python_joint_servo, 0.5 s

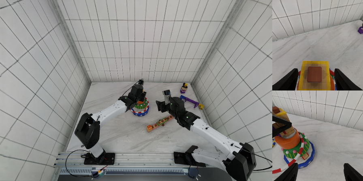R joints 41 64 48 -10 14 6, 327 -123 248, 85 31 -43, 34 -94 0, 73. L joints -40 95 75 -12 -16 -9, 408 24 243, 80 -31 -51, -37 -93 -1, 56. Camera -129 61 893, 65 0 -76, 0 -100 0
right.servo_j([0.718, 1.123, 0.846, -0.178, 0.242, 0.111])
right.gripper.move(0.073)
left.servo_j([-0.694, 1.653, 1.313, -0.215, -0.275, -0.163])
left.gripper.move(0.056)

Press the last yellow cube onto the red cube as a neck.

left.servo_j([-0.683, 1.654, 1.318, -0.198, -0.264, -0.146])
